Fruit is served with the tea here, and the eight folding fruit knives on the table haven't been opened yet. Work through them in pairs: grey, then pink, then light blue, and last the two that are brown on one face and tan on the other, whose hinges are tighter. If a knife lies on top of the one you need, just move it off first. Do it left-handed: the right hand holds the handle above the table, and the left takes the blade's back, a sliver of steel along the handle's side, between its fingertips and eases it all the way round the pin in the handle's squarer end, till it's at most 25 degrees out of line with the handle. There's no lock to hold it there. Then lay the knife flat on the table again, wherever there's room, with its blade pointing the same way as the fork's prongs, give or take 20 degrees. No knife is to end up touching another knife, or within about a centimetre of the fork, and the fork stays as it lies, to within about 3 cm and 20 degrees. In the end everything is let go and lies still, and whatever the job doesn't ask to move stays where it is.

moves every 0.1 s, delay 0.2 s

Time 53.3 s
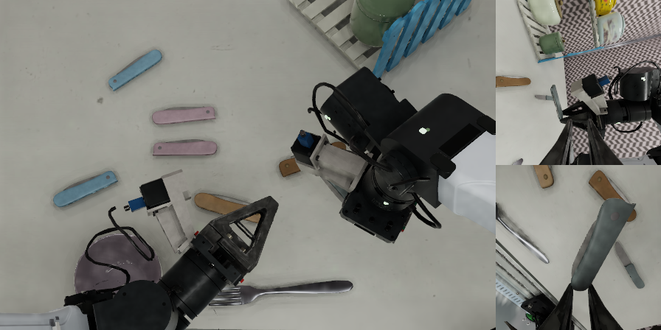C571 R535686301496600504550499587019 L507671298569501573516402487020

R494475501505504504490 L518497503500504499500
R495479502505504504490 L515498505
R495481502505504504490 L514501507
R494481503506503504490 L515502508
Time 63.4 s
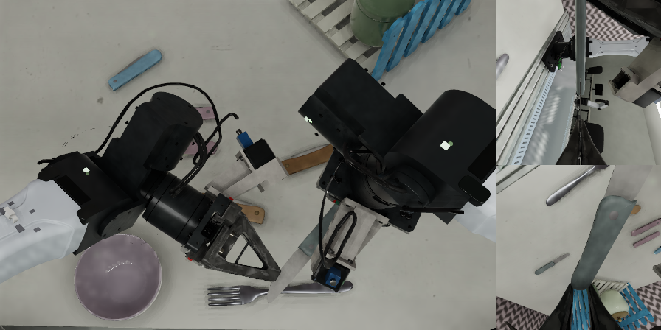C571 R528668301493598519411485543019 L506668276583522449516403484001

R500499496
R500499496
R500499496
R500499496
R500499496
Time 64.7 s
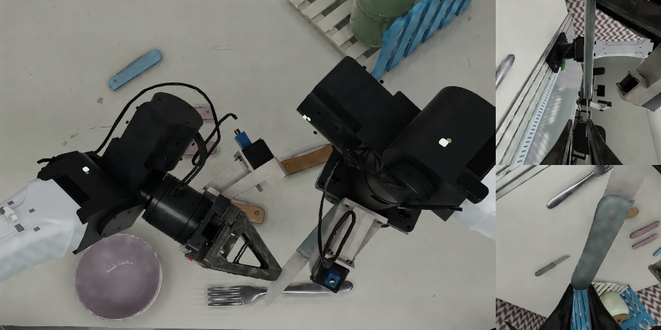C571 R527668300492598517411485543019 L506669277583525451519403483020

R502501500 L500496498
R502501500 L500496498
R502501500 L500496498
R502501500 L495495501
R502501500 L490494504
R506506501499505499490 L482492508
R511511502497510498490 L477490511
R518520505496516497490 L474495502497499500500
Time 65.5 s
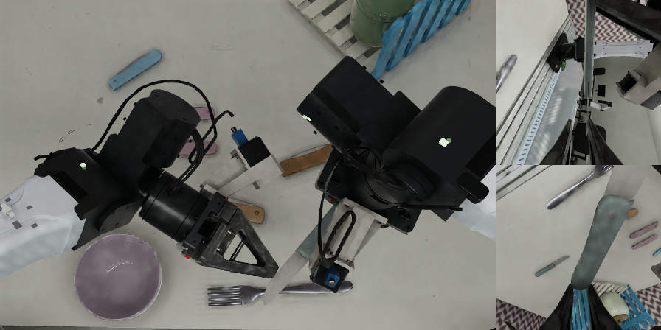C571 R527668300492598517411485543019 L504669279584526452520404482020

R524527508494521496490 L473501491495497503500
R526530509495522496490 L469511480493495506500
R523528511496522497490 L465516478493493507500
R519526509497518497490 L467517482495492507500
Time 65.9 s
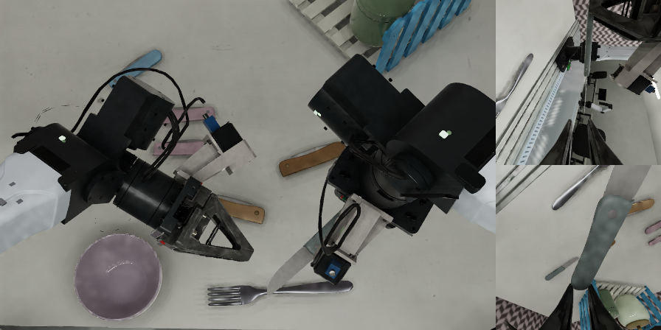C571 R533673301497599512419491558019 L496671281584529455526404486020

R519526510497518497490 L467520484494491508500
R520529510497518497490 L467521484494492509500
R520528510497517497490 L468521484494492508500
R522532511497519497490 L473518484494494508500
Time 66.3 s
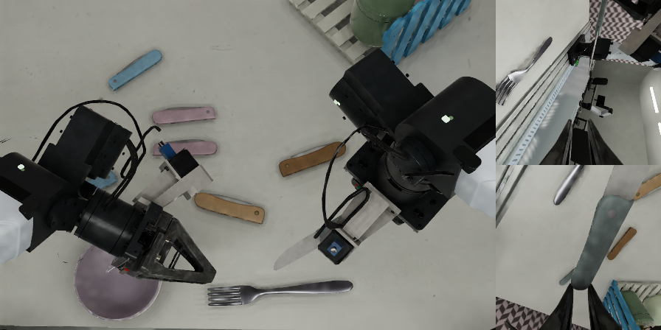C571 R540681303502600508430496571019 L485677277586535462536407495020

R523536512496520497490 L477515485495494507500
R519530509497517498490 L485509488496496505500
R517532509497517498490 L491504491497498502500
R516532508498517498490 L496501493
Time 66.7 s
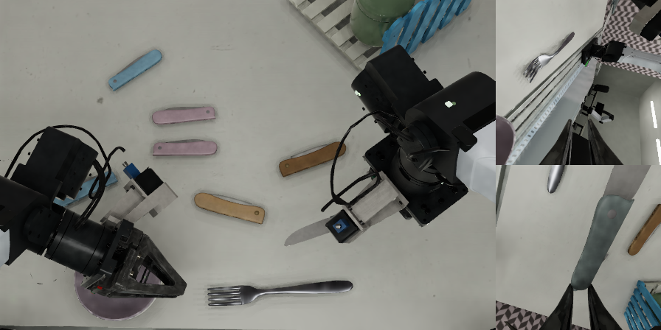C571 R547690306506600501445503583019 L478682274585541467544410502020

R514531506498515498490 L498500495
R513530505498515497490 L498499496
R510526506499513498490 L499499496
R508521505499511498490 L499499496
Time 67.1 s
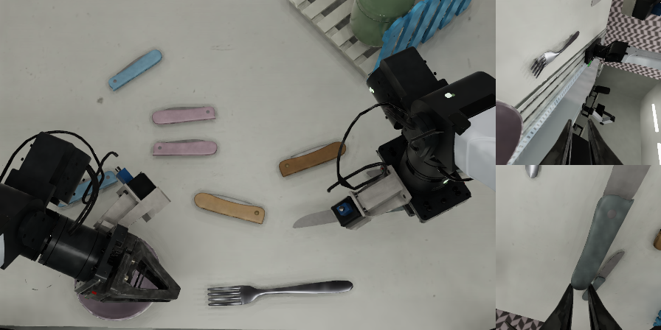C571 R551698307508600497457506590019 L477683273585542467545411502020

R507520502499507498490 L499499496
R504519501500504499490 L499499496
R504519499500503499490 L499499496
R504518499 L500499497
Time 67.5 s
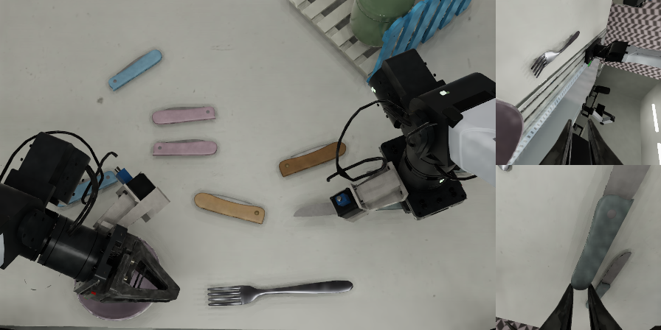C571 R552703308508600496464507593018 L477683273584542467545411502020

R504514499 L500499497
R504513500 L500499497
R504514499 L500499497
R505514498 L500499497
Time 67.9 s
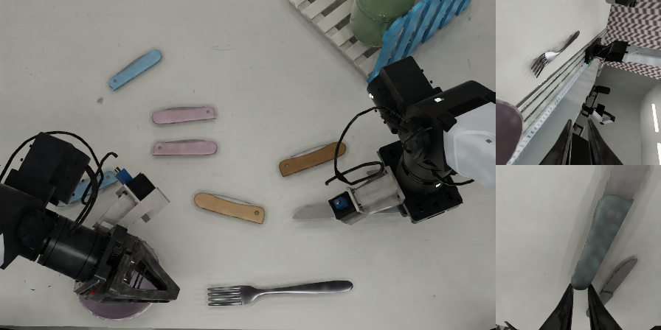C571 R552706309508600496464506593018 L477683273584542467545411502020

R505513497 L500498498
R505511498 L500497499
R505509498 L501497499
R505508497 L501497499
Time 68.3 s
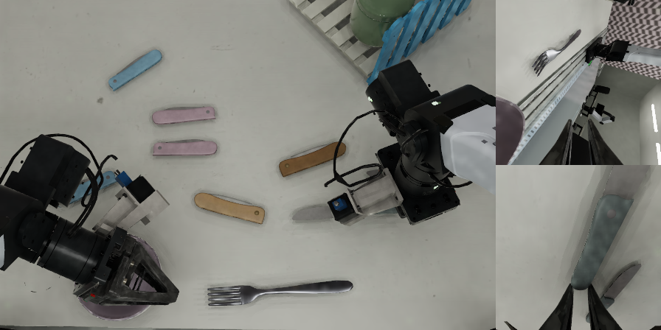C571 R552708309508600497464506593018 L476684273584542467546411503020

R505507497 L501497499
R505507496 L501496499
R505507496 L501497499
R506507496 L501497499
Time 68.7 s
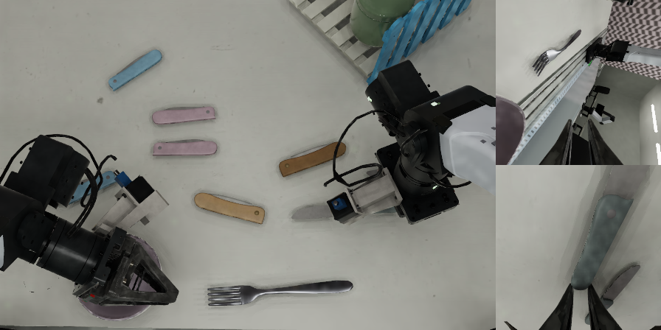C571 R552709309507600497464505593018 L476684273584542467546411503020

R506507496498502498490 L501497499
R506507496498502498490 L501496499
R506507496498502498490 L501496500
R505506496 L501497500
R505506496 L501497500
R505505496 L501497500
R505504497 L501497500
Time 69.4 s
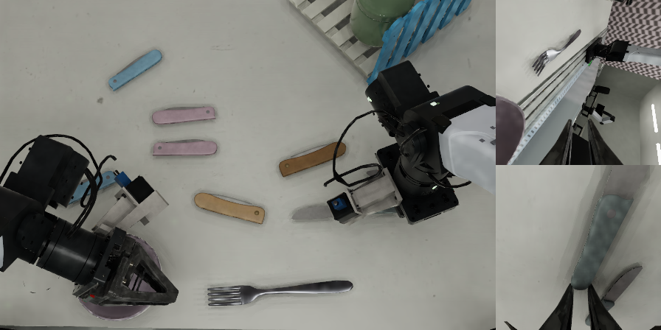C571 R552709309508600496465506593018 L476683273584542467545411503020

R504504497 L501497500
R504504498 L501497500
R504504497 L501497500
R504504497 L501498500
R504504497
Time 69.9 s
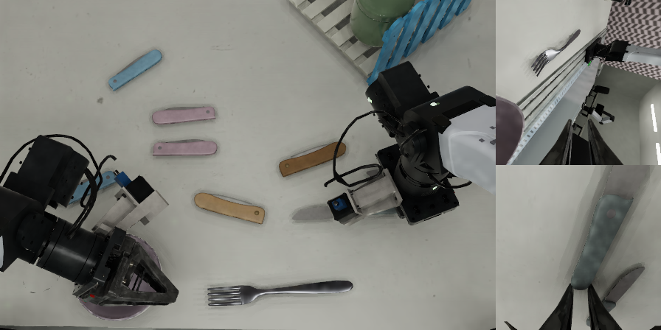C571 R552709309508600496465506594018 L476683273585541467545411503020

R504504498
R504504498
R504503498
R503503498
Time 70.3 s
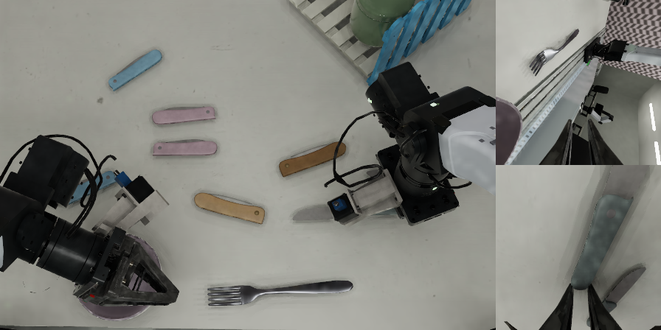C571 R553710308508600496465507594018 L477683273585541467544410503020

R503503498
R503502499
R503502499
R503502499
R503502499
R503502499
R503502499
R503502499
R502502499
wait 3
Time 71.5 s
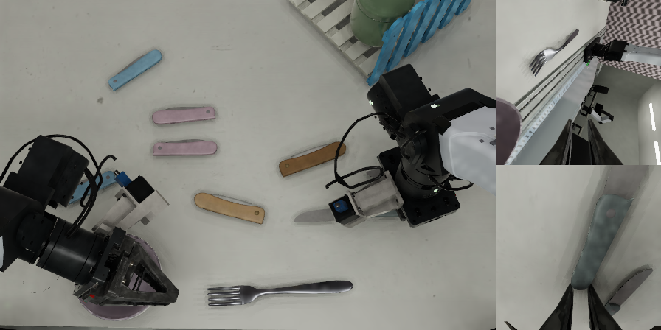C571 R553710308508600495466508594018 L477683273585541467544410503020

hold
R501500501501500499518
R501499501501499499518
R501499501500499499516
R500498500
R499492500
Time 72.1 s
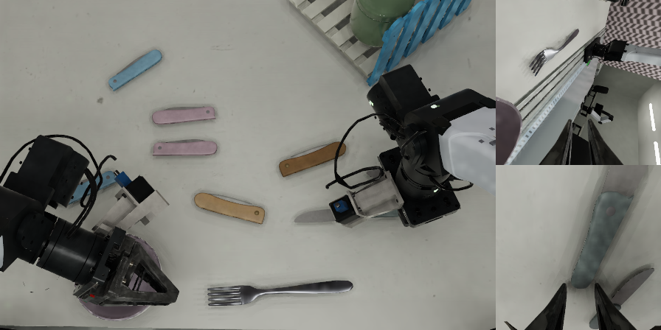C571 R553711308509599495466507594035 L477683273585541467544410504020

R499485500
R499471500
R499459502
R485458505502504501500
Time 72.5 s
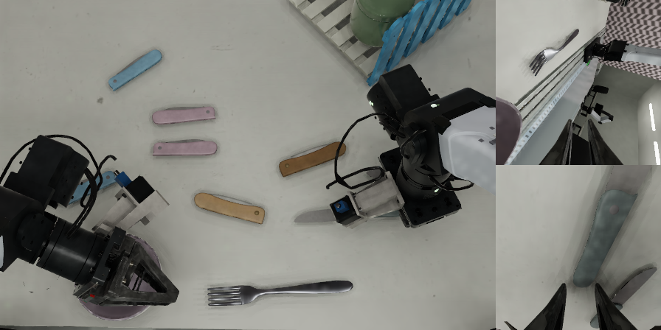C571 R553708308510599494466509594035 L477683273585541467544410504020

R473463506503508502500
R475476502501508501500
R469484501500509501500
R466489503498511501500
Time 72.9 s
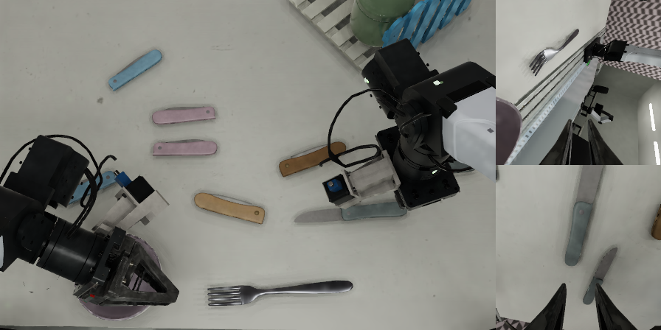C571 R548698312508600499471503596035 L477683273585541467544410504020

R457488507499512501500
R466489506500510502500
R465490504500510502500
R464492504499510502500
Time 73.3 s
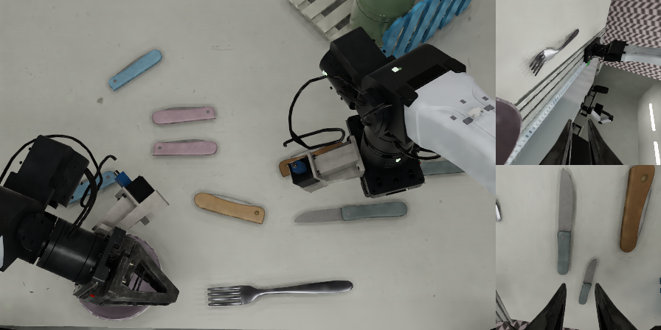C571 R537696315508600499479503598035 L477683273585541467544410504020

R455492507500510503500
R464494504500508503500
R464495503499509503500
R462495505499509502500
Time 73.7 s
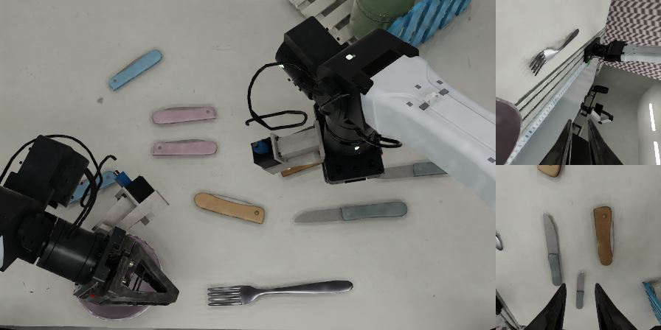C571 R527695319508600500488501599035 L477683273585541467544410504020

R453496508499510503500
R463497504499507503500
R465499502499508503500
R463500503499509502500
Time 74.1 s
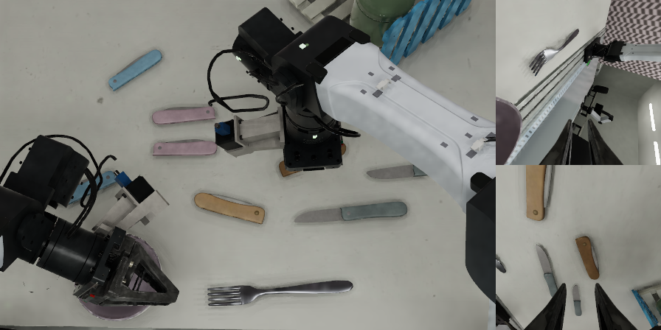C571 R515696323506600500497500600035 L477683273585541467544410504020

R454501507499510503500
R462501503499508503500
R466504501498508503500
R469505500498509502500
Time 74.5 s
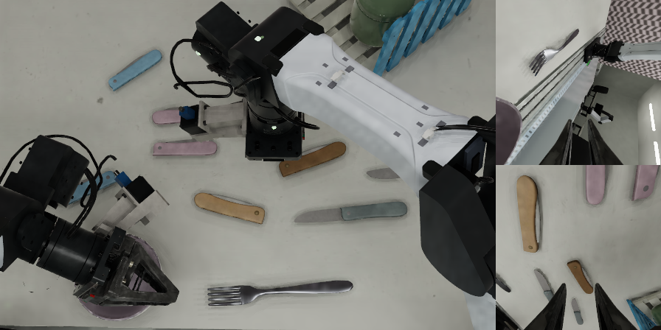C571 R504698326505600500506499600035 L477683273585541467544410504020

R465506503499509503500
R467507501499507503500
R474504498498506502500
R478503498498505502500
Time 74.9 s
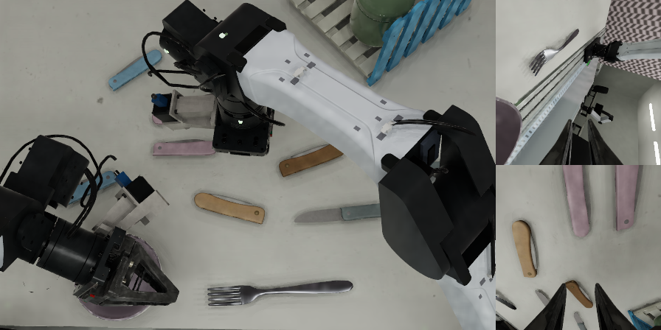C571 R496701329504600500513499599035 L477683273585541467544410504020

R482503497498504502500
R484503496498503502500
R485503495498502502500
R484503496499502502500
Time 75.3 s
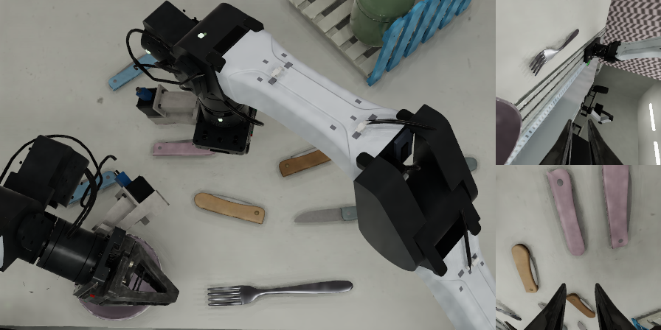C571 R492703330504600500519500598035 L477683273585541467544410504020

R484502496499502503500
R483503496499502503500
R485501496499501503500
R487500496
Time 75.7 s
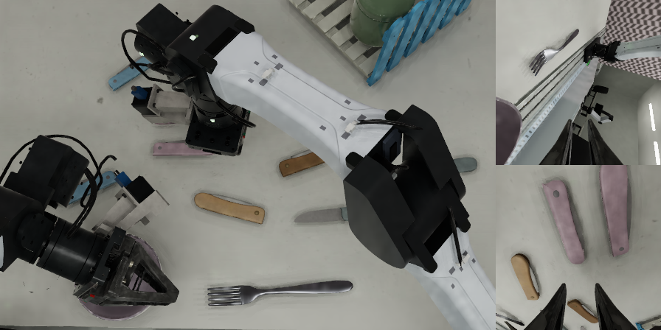C571 R490704330504600499522500598035 L477683273585541467544410504020

R489498495
R490498495
R490498495
R490498495
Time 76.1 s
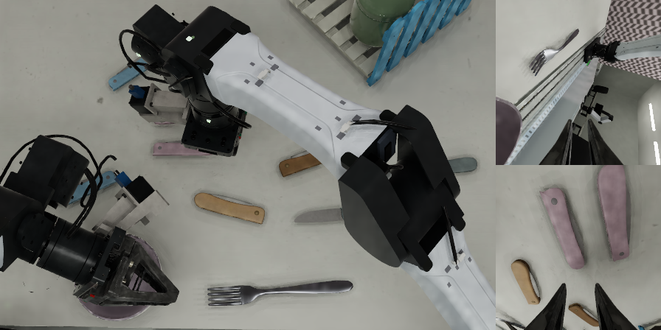C571 R490705331503600499523500597035 L477683273585541467544410504020

R490498495
R490498495
R490498495
R490498495
R492498495
R494499496
R495499497
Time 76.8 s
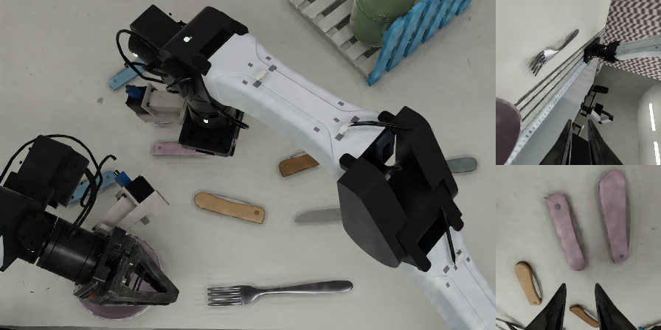C571 R488704330502600499523500597035 L477683273585541467544410504020

R495499497
R495499497
R495499497
R495499497
R497499498
R498500499
hold
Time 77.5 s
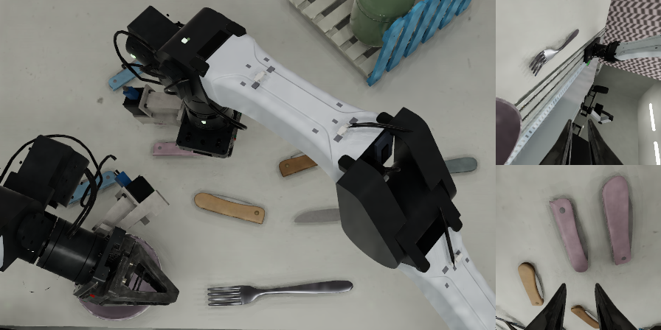C571 R487704330502600499522501597035 L477683273585541467544410504020

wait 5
R499505500500503500500
R498509500500506499500
R498511500500506499500
R498513500501505499500
R498511501
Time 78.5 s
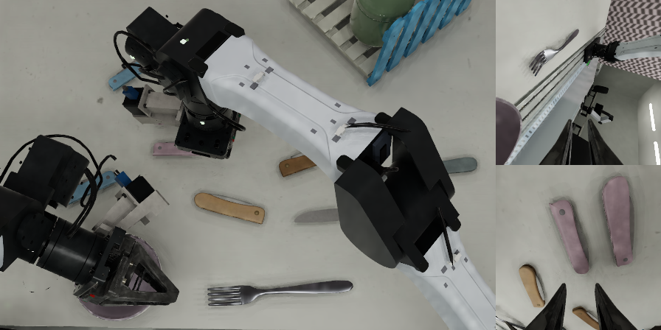C571 R487706329502600498526502597035 L477683273585541467544410504020

R499511502
R501509502
R501509502
R501510502
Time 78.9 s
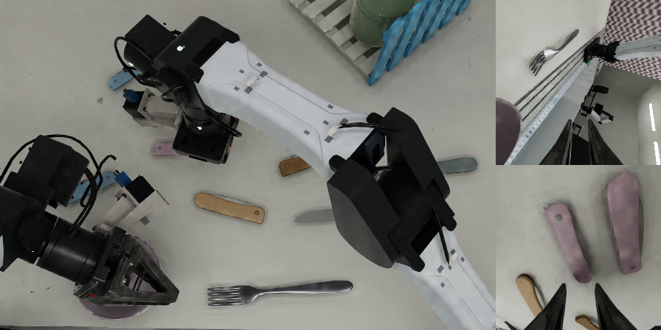C571 R486709329502600498528501596035 L477683273585541467544410504020

R501509502
R501506502
R502505501
R503506501
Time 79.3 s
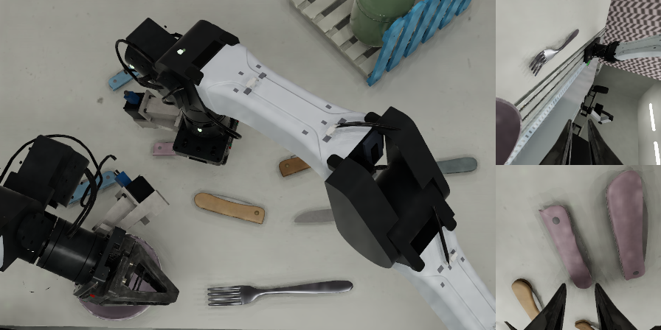C571 R486710330501600498528501596035 L477683273585541467544410504020

R503505500
R502504501
R502504501
R502504501
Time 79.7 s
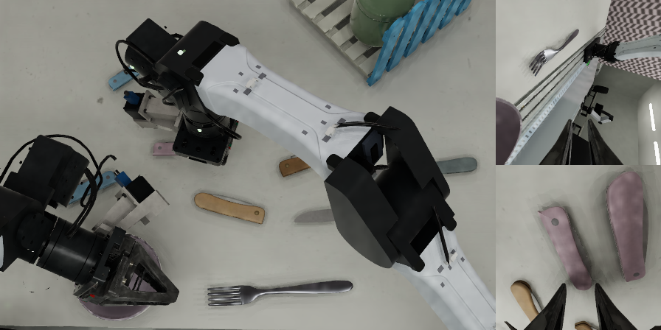C571 R486710330501600499528501596035 L477683273585541467544410504020

R503504501
R502504501
R502504501
R502504501
R502504501
R502504501
R503504501
R503503500
R502502501
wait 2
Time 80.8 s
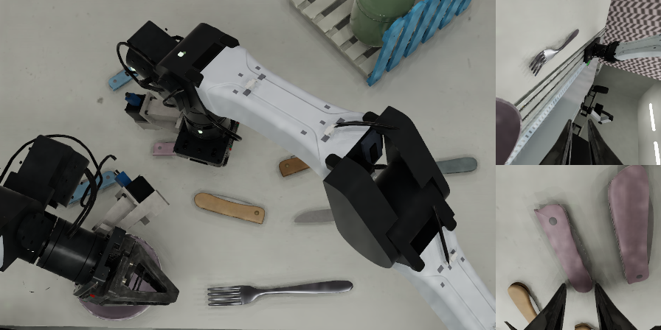C571 R487711329502600498528501596035 L477683273585541467544410504020

hold
R501500501500500500465
R501500501500500500465
R501500501500500500481
R501500501500500500481
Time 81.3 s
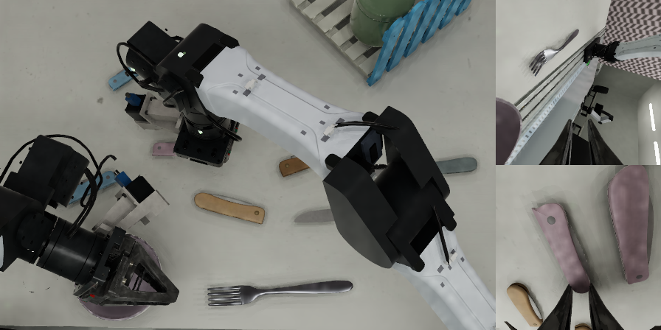C571 R487711329502600499528501596020 L477683273585541467544410504020

R501500501500500500481
hold
R501494500
R501488500
R501473500
R500458501
R500464501
R508473497499494499490
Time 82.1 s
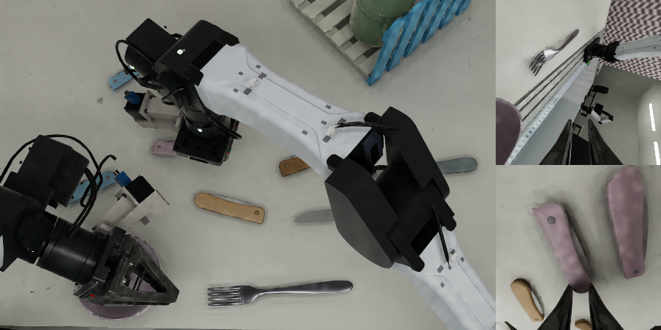C571 R486706330501600499528500596020 L477683273585541467544410504020

R517484492498489497490
R524479491499482498490
R528469493501477500490
R529455497503474504490
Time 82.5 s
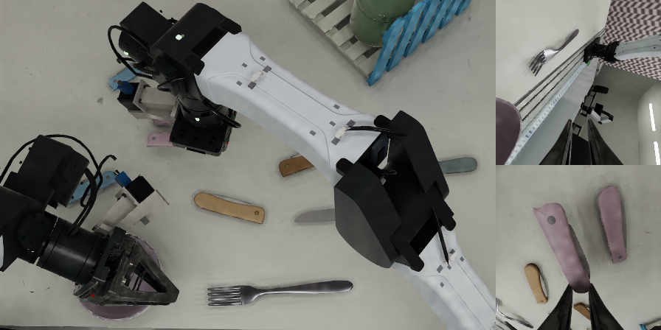C571 R488704328505600497522502598020 L477683273585541467544410504020

R528448502505473506490
R531452502506472506490
R533459499505472504490
R535465497504471503490
